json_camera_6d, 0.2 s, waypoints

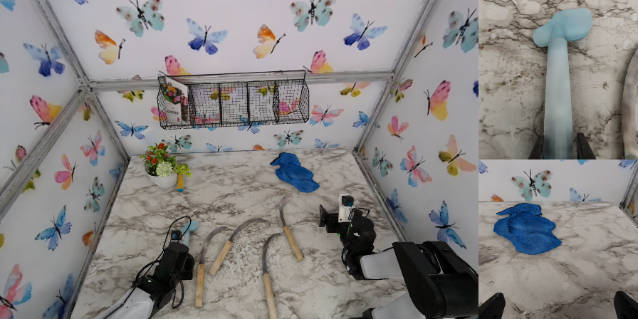R 349 176 844, -1 -51 86, 100 -3 -1, 93. L -194 339 790, 0 5 100, 100 -4 0, 25. Camera 831, -1 -68 -73
{"right": {"position": [0.349, 0.176, 0.844], "rotation": [-0.033, -0.859, -0.510, 0.999, -0.031, -0.012], "gripper": 0.093}, "left": {"position": [-0.194, 0.339, 0.790], "rotation": [-0.036, -0.998, 0.053, 0.999, -0.036, 0.002], "gripper": 0.025}}

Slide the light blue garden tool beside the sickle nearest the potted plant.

{"right": {"position": [0.349, 0.176, 0.844], "rotation": [-0.033, -0.859, -0.511, 0.999, -0.031, -0.012], "gripper": 0.093}, "left": {"position": [-0.196, 0.339, 0.788], "rotation": [-0.036, -0.998, 0.054, 0.999, -0.035, 0.015], "gripper": 0.024}}
